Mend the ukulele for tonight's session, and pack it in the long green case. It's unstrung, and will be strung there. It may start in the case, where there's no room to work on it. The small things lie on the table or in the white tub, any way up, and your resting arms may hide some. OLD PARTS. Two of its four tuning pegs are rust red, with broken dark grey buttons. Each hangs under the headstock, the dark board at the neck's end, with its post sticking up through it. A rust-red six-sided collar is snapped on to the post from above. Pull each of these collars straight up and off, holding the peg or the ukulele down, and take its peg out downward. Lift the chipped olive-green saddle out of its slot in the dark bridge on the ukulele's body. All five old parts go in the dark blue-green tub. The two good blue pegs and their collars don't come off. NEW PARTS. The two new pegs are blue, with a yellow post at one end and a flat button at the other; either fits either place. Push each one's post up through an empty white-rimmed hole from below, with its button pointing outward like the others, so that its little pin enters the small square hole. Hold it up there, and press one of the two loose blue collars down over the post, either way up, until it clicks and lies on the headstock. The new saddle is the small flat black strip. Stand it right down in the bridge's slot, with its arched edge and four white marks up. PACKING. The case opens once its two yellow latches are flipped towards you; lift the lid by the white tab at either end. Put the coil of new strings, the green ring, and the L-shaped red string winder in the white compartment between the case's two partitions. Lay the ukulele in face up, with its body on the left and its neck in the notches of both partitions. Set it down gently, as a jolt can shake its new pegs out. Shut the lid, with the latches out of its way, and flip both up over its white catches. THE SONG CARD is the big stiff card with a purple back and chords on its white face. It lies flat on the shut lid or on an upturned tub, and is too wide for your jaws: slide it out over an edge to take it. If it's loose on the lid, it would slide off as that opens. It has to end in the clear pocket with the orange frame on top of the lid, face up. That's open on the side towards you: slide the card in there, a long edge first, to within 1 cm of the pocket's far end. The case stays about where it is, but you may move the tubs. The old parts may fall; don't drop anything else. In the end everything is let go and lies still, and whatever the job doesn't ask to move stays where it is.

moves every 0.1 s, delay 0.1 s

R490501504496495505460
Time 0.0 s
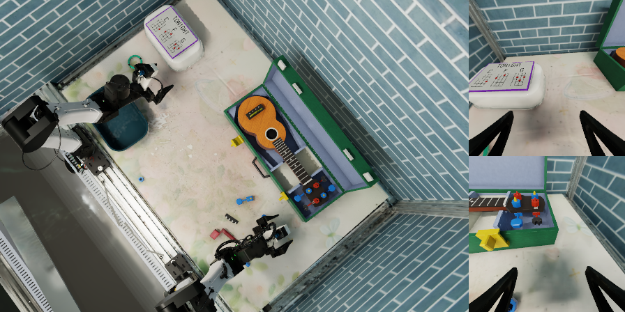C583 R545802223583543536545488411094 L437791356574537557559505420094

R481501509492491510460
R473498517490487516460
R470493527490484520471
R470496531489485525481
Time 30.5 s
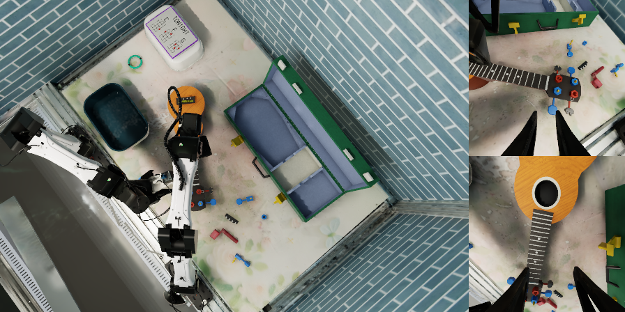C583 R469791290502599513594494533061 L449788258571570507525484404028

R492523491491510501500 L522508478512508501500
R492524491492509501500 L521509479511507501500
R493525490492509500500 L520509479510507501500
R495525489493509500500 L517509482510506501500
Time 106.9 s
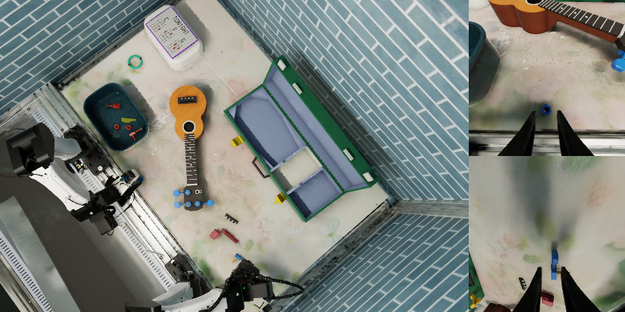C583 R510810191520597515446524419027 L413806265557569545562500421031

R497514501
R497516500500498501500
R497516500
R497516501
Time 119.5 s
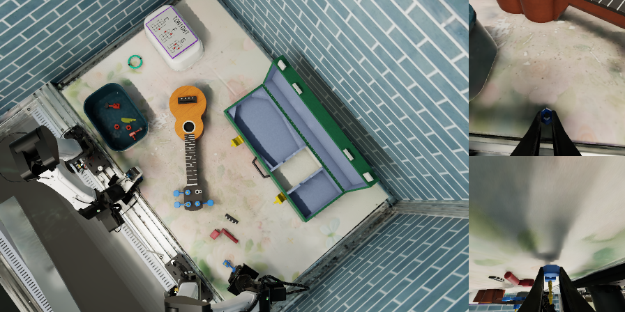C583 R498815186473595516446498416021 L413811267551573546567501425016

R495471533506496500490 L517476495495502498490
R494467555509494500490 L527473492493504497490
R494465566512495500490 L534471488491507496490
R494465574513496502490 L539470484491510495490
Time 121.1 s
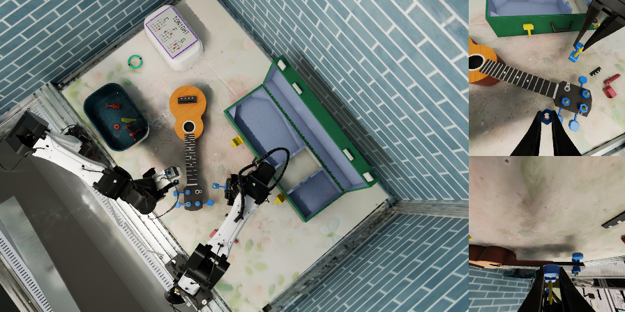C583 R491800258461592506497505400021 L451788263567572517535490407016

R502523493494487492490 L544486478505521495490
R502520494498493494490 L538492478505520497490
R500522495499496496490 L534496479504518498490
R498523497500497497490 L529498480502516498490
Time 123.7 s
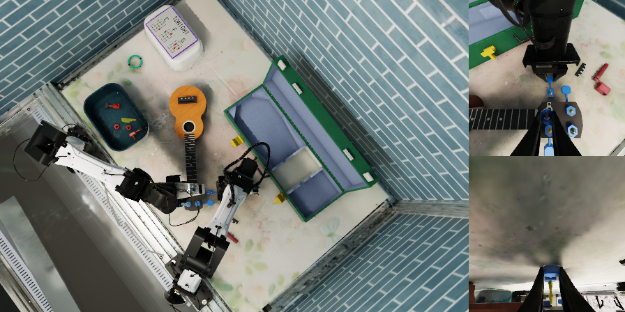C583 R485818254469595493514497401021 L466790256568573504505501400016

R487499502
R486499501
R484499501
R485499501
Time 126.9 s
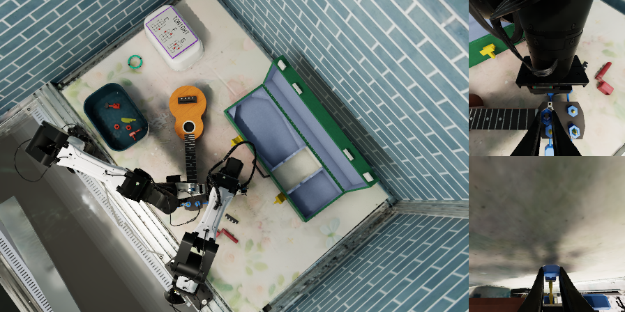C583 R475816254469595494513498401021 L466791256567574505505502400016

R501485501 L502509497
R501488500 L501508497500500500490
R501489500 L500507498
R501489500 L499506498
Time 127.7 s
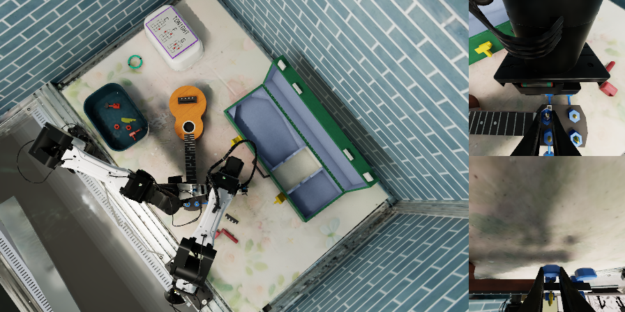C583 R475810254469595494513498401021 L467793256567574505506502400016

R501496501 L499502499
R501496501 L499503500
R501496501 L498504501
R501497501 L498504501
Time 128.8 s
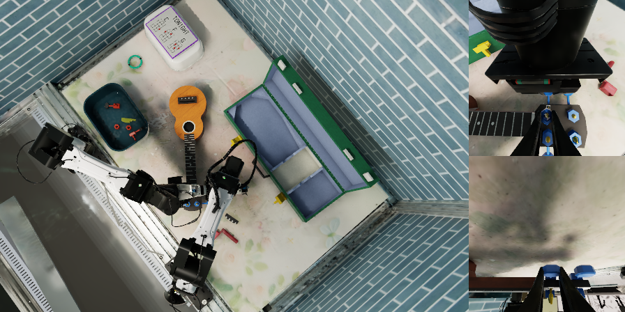C583 R475809254469595494513498401021 L466794255567574505505502400016

L499505498
R501499500 L501504499
R500498500 L502505500
L501506500
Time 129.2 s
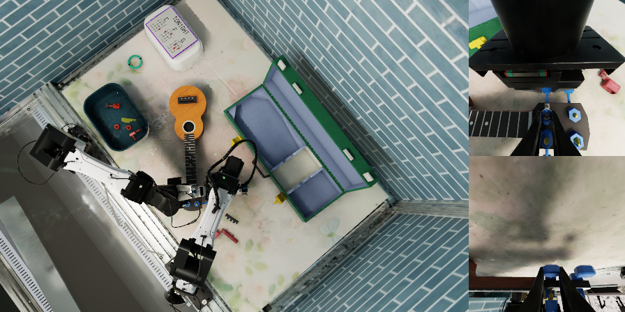C583 R475809254469595494513498401021 L466797255567574505505502400016

R500498500 L501507500
R500498500 L501507500
R500497500 L500509500
R499497500 L499511500
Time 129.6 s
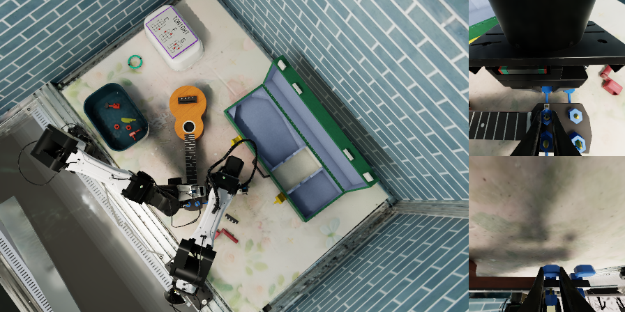C583 R476809254470595494513498401021 L466798255568573505505502400016

R498497500 L499513500
R497497500 L498515500
R496497500 L497514501
R496497501 L496511501500501503490
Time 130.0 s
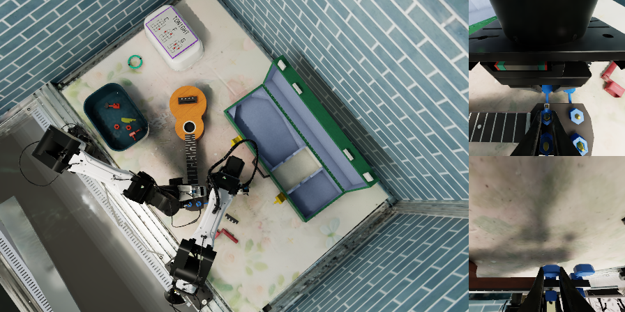C583 R477809254471595494513498401021 L467800255569572505506501400016

R496497501 L496508501500501503490
R496497501 L496508501500501503490
R496497501 L495508501500501503490
R495497501 L495509501500501503490
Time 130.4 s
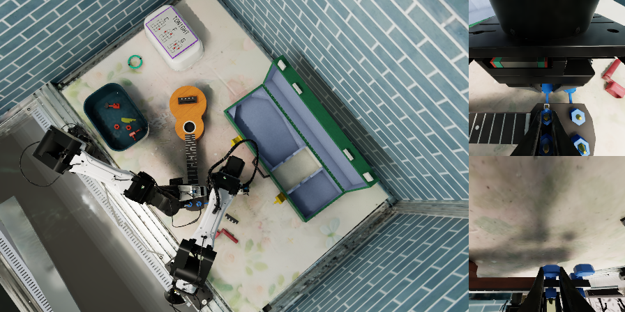C583 R477809254471595494513498401021 L467800255570571505506501400016

R495497500 L495509500500501504490
R495498500 L495509500500501504490
R495498500 L495509500501502504490
R498500500500500503540 L497504500501502504514
R500501500500500502540 L500499500501502504508
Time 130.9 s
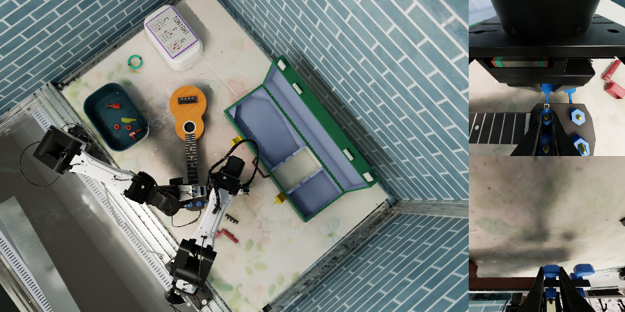C583 R477809254470595494513498401025 L467800255570571505507501400016

R502503499500500501540 L500498500500501504506
R510511497499499496512 L502495499
R519510497498499494506 L503487497
R527506498498499492500 L503480497
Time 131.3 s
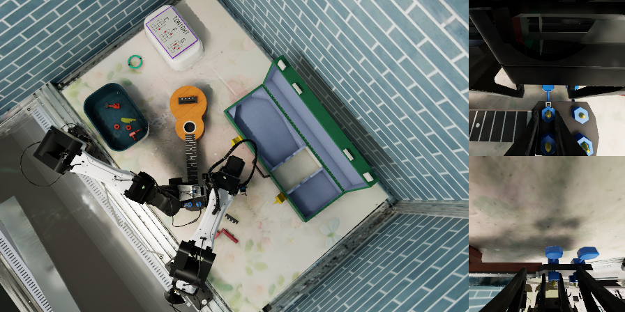C583 R473805255462592496512501401069 L466801255568573506506502400024

R532503499498499491500 L503474497
R535504497497499492500 L502470498
R535506494496498492500 L502466498
R534509493495498492500 L503460498498502498500
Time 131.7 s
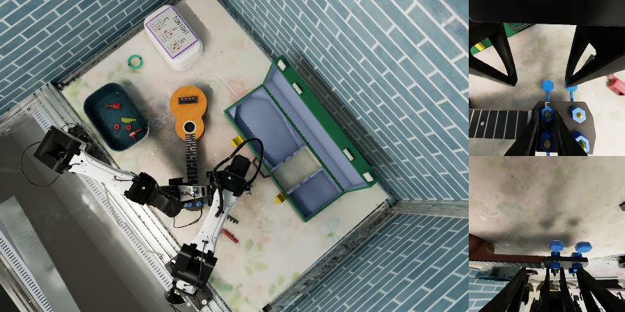C583 R478799257463593500511504401069 L466799255566575507506504400024

R543519481497488484500 L503463497497502497500
R552529469500478475500 L503469497497502497500
R559537454502466468500 L503476498498501497500
R562536447505456464500 L503479498498501498500
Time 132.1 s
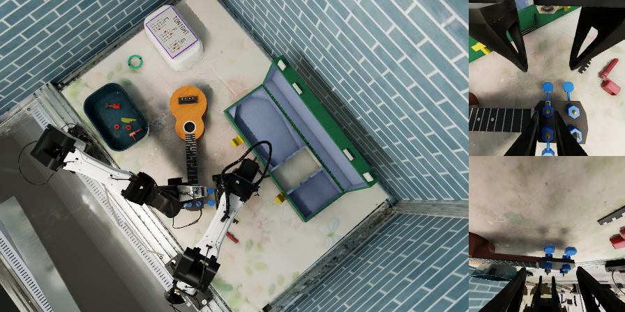C583 R485799252468595499520506402069 L466795255566575507506504400024

R556533451507449466500 L504478497497501497500
R548532455506445469500 L505477497497501497500
R533532464504448475500 L505479497497501496500
R521530471502452478500 L503485499498501497500
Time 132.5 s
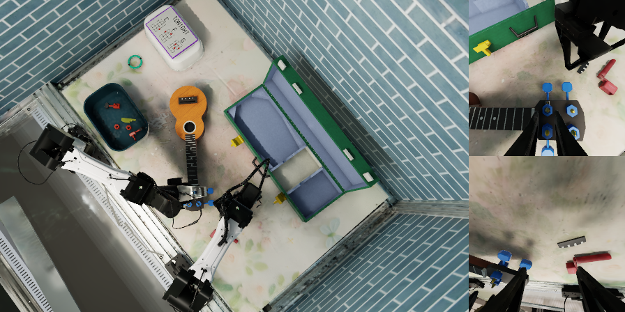C583 R493804236488599501561508421069 L467793254566575506506503400024

R519525483500467482500 L501494500
R521520491498479484500
R524517497497489486500 L501502501
R522517496496494487500 L501502501
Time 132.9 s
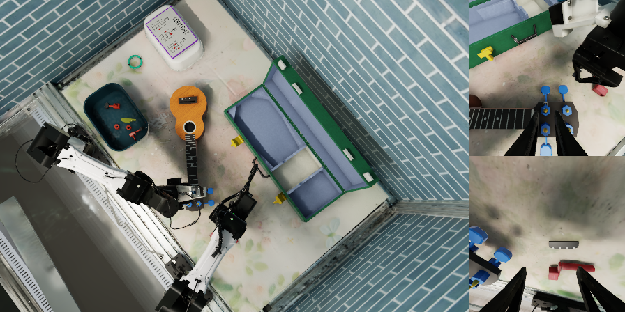C583 R494807231494600504582507444069 L467789254568574504505501400024

R521517494495497488500 L501502501
R520517493495498489500
R519514494495499490500
R517511496496500491500
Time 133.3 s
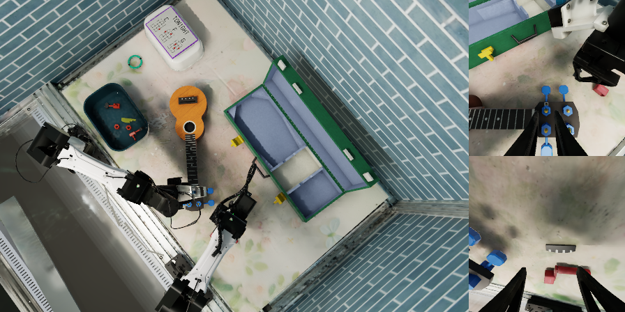C583 R495809231497600504585504447069 L467789254568574504505501400024

R514508497497501493500
R510504497498501495500
R507501498498501497500
R503500498
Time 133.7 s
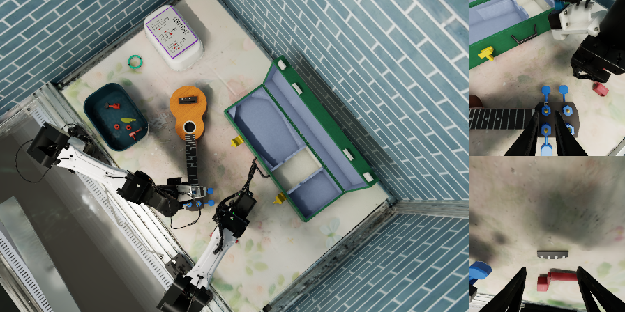C583 R498811230503600501585498448069 L467789254568574504505501400024

hold
hold
hold
hold
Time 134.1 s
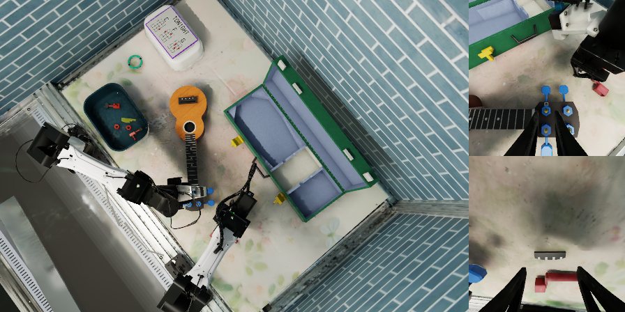C583 R499811230505600500585496448069 L467789254568574504505501400024

R499506500
R499511500
R499515500
R499513500
R500511501
R501510502
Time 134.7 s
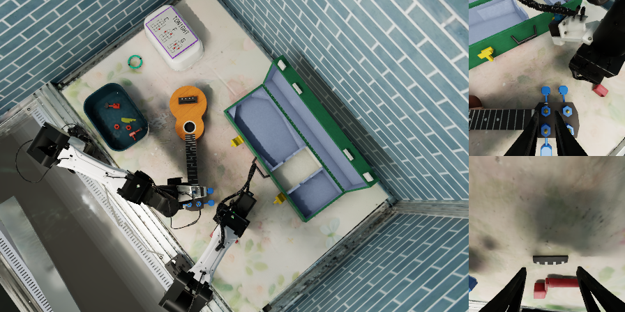C583 R499814230504600499585496448069 L467789254568573504505501400024

R500511501
R500512500
R500512500
R500510500
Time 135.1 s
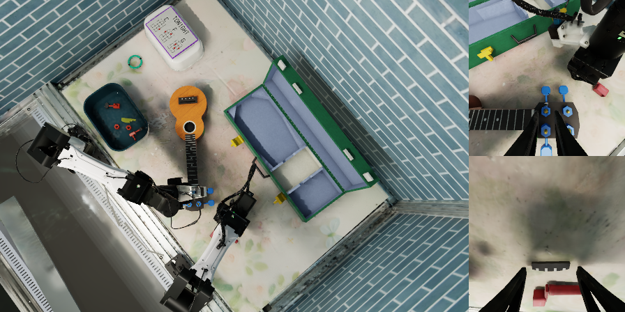C583 R499817230504600499585496448069 L467790254568573504505501400024

R500507500
R499505500
R499503500
R499503500
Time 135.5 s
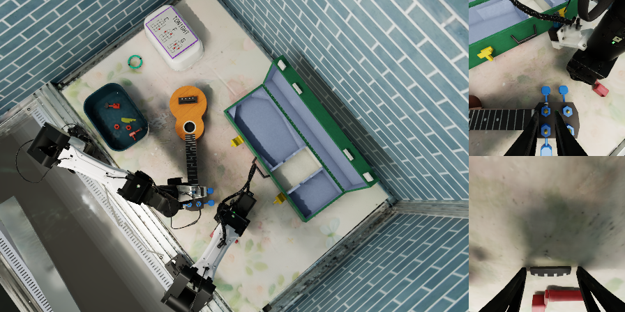C583 R499819230505600500585496448069 L467790254568573504505501400024

R499503500
R499503499
R499503499
R499503499
R499503499501500500460 L498498505499497500500
R499502499500500500460 L495496510498494499500
R498495499500500501460 L492493517496490499500
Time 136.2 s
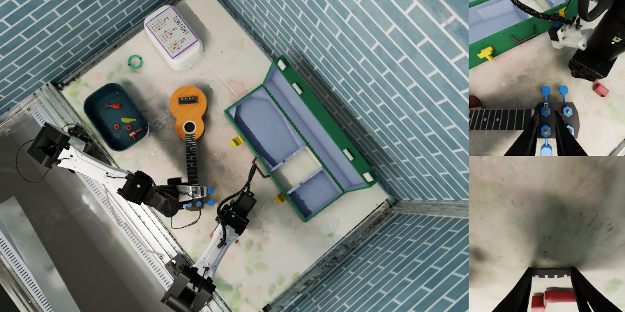C583 R500819230505600500585496448052 L467790254568573504505501400024

R498487499500500501460 L489490523494487498500
R498482499500500501460 L486484528493484497500
R499478500 L485480530492483495500
R504471517507509499490 L484479531492482495500
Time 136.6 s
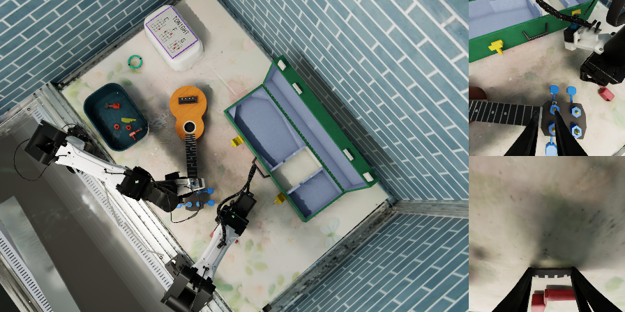C583 R499818229504600499585496448053 L466789260568573508516496401024

R509466535514518497490 L483482531492481496500
R504463554521527502490 L483484532492480496500
R497461566526532507490 L482485532492480496500
R483458576529532516490 L481486534492480496500
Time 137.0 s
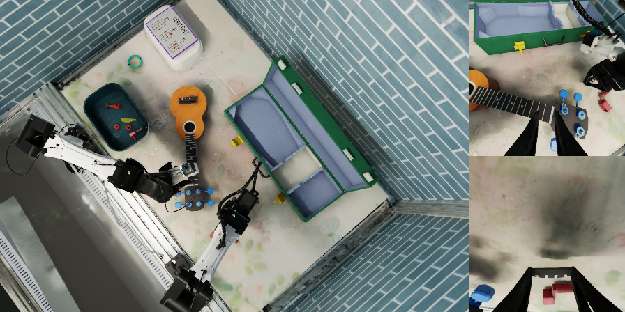C583 R500813236504600507575501434053 L463784267570570514532486406024

R472457581530531523490 L481485534492480495500
R462455582528528531490 L481485533492480495500
R454456581526525537490 L481486533491480495500
R449455579521522543490 L481486532491480495500
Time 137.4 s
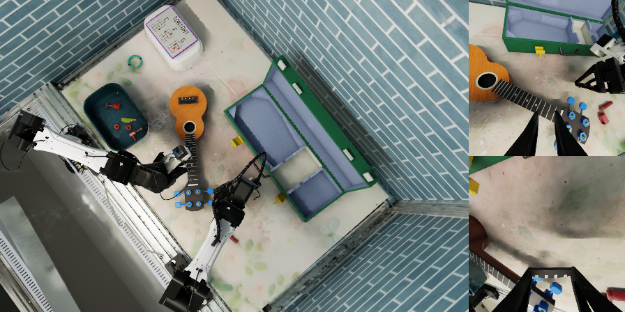C583 R492804257490594532550532419053 L460779276570568521548476415024

R445452576519519546490 L481488532492480495500
R444448572514515548490 L481488530492481495500
R443446567511511549490 L481489530492482495500
R448447559507506547490 L482490528493483495500
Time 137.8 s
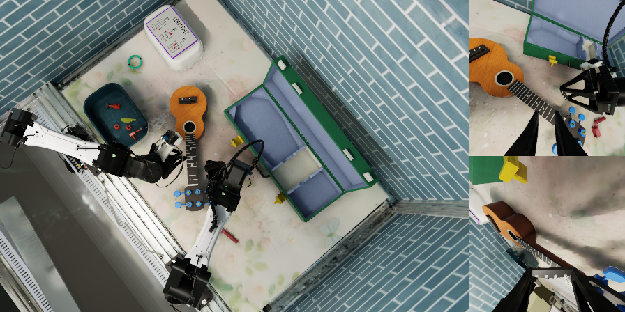C583 R475797277462579547514555418053 L457775285570566527560465428024

R451450551504503544490 L483491525494484496500
R461455539503500536490 L485494519495487497500
R467459531503499530490 L486496516496490498500
R479465521504498520490 L488498512498493499500
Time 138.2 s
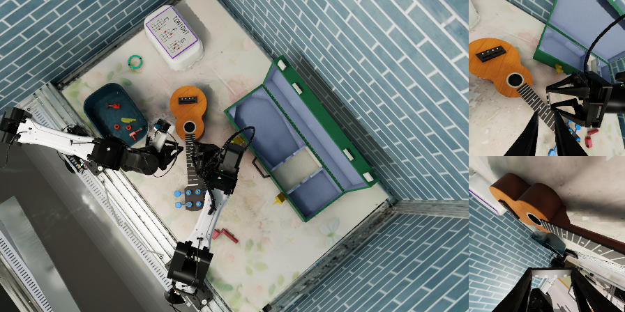C583 R462789291438560550486555417053 L455772291570564532567457440024

R486470514505498512490 L489499509500495500500
R491474510506497506490 L490500506501497501500
R493476509507497504490 L490501505
R494477509508497503490 L491500505
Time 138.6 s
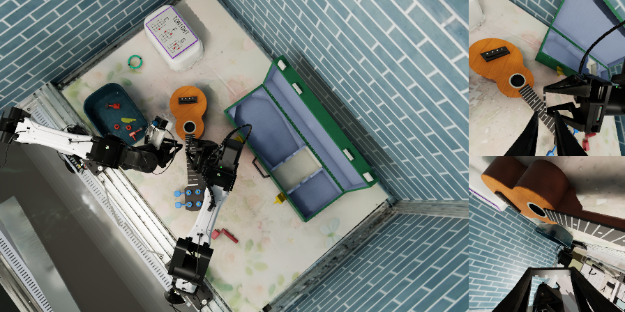C583 R459786293432553550479551417053 L454771292569564534569455443024

R494478508507497502490 L491500504
R495482507507497501490 L492500504
R496487505505498500490 L494500503
R498494502 L497501501
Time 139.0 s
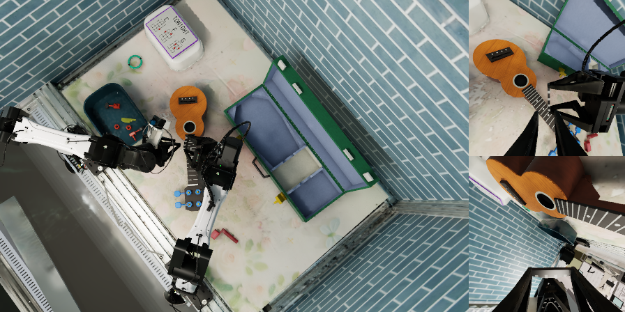C583 R458782295430549551479555419053 L452771293568564535570456443024

R500497500
R501498500
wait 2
L506504500
L510508501
L513510502
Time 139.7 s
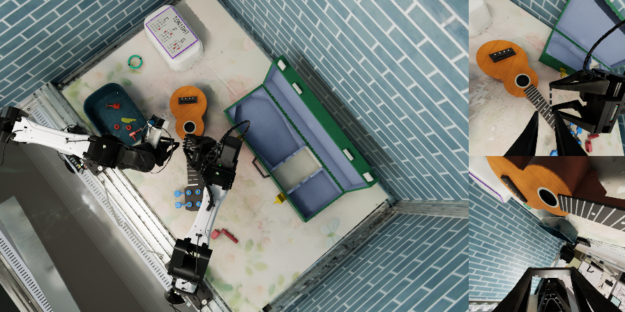C583 R457782295429549551480555419053 L452772294568564536570457444024

L513510502
L513508501
L513506499
L513507499
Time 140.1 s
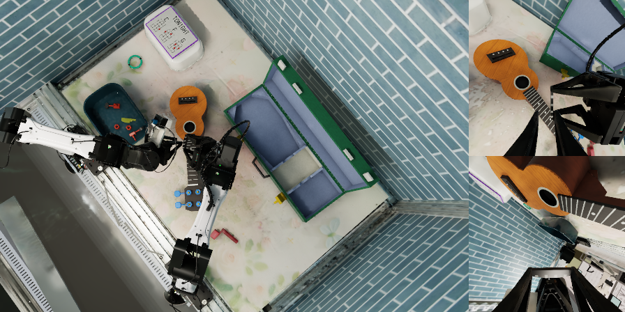C583 R457781295429549551480555419053 L454774295567564537571457445024

L514508499
L514508499
L513507499498503500500
L510505498498503500500
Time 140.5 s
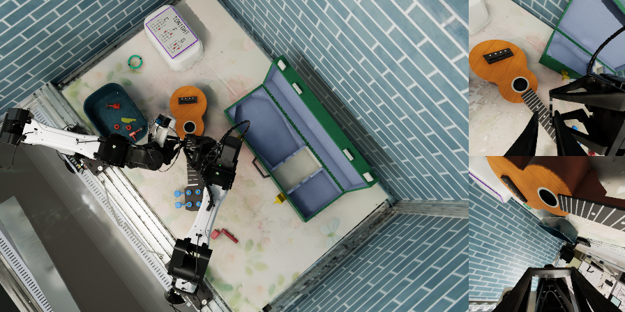C583 R457781295429549551480555419053 L456776296567564538572457445024

L509503497498503500500
L508503495499503500500
L507503495499503500500
L507502495499503500500
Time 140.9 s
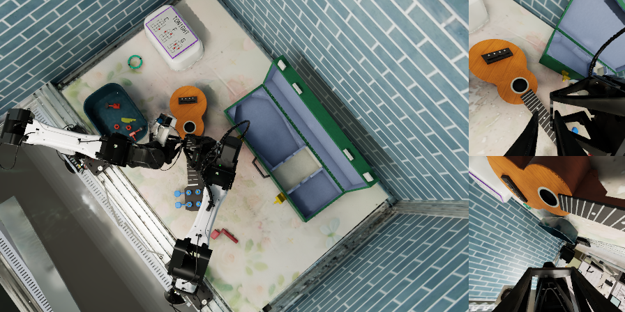C583 R457781295429549551480556419053 L457776296567564538572457445024

L507502495499503499500
L506501496499503500500
L505500497
L503499498
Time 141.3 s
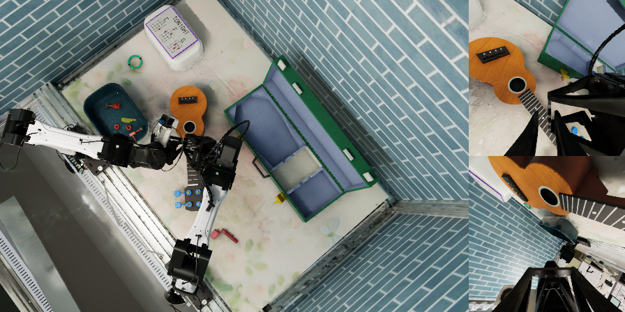C583 R457781295429548551480556420053 L458777295567565536571457444024

L502498500
L502497501
L501497501
L501497500
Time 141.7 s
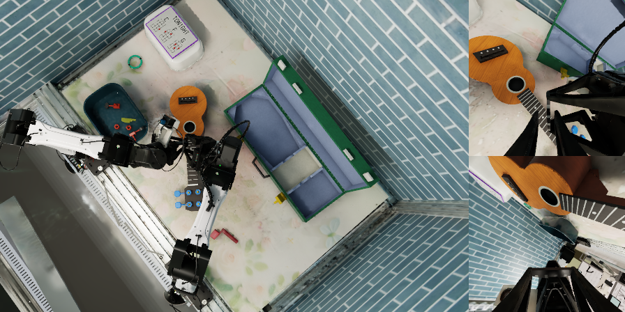C583 R457781295429549551480556420053 L458777295567565535571457444024

L501497500
L501497500
L501497500
L501497500
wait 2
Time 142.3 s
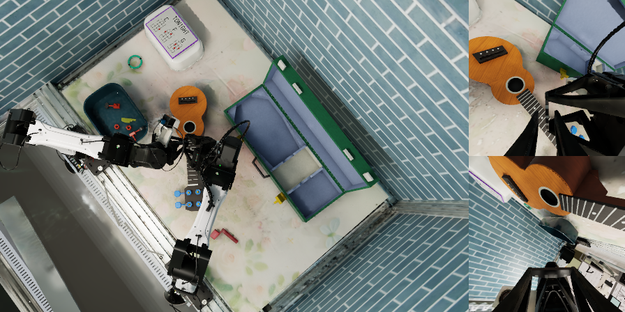C583 R457781295429549551480556420053 L458777295568565535570457444024

hold
L499500500500500500476
L499500500500500500476
L499500500500500500492
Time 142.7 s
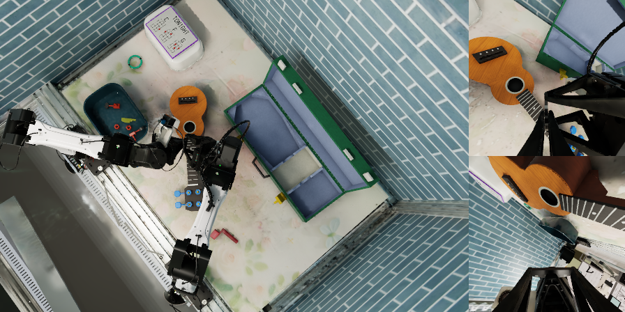C583 R458781295429549551480556420053 L459777295568565535570457444005

hold
hold
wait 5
R499500500499500500514
R499501500499500500514
